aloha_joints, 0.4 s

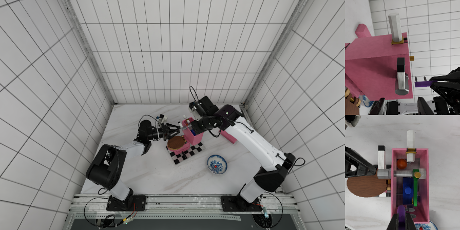R joints 42 95 109 -75 7 13, 299 -61 290, 43 24 -87, 47 -88 -1, 10. L joints -21 92 41 49 56 -82, 324 30 225, 23 -97 -2, -11 -4 99, 38. Camera -119 57 882, 64 1 -76, 0 -100 0
[-0.366, 1.610, 0.723, 0.858, 0.970, -1.427, 0.41, 0.735, 1.660, 1.904, -1.305, 0.121, 0.227, 0.11]

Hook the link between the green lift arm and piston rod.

[-0.374, 1.616, 0.730, 0.856, 0.962, -1.427, 0.41, 0.735, 1.649, 1.868, -1.276, 0.122, 0.226, 0.00]
